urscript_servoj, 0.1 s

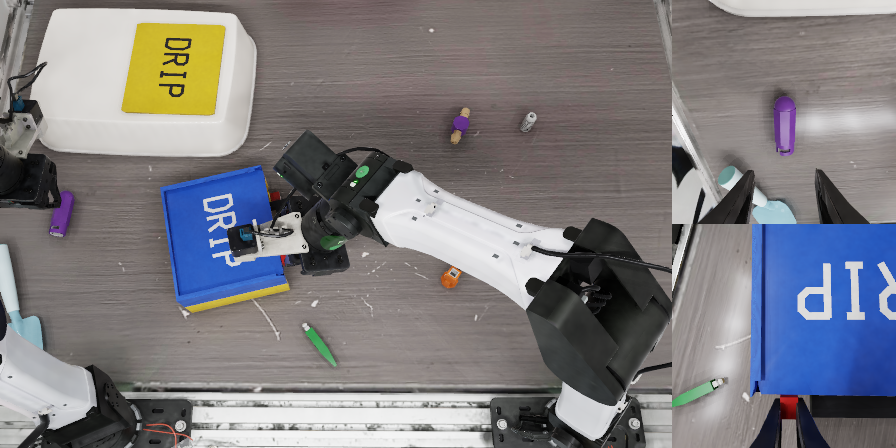R joints 51 110 80 -42 -23 -49, 215 65 84, -11 48 -87, 97 23 0, 11. L joints 23 102 78 -65 0 27, 300 428 86, 0 0 -100, -6 -100 0, 48. Camera -8 -7 851, 33 1 -94, 0 -100 -2
servoj([0.8900, 1.9167, 1.3997, -0.7339, -0.4000, -0.8498]) # right
rq_move(224) # right
servoj([0.3985, 1.7876, 1.3591, -1.1344, 0.0038, 0.4682]) # left
rq_move(124) # left

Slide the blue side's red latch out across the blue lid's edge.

servoj([0.8898, 1.9101, 1.3924, -0.7163, -0.4042, -0.8527]) # right
rq_move(255) # right
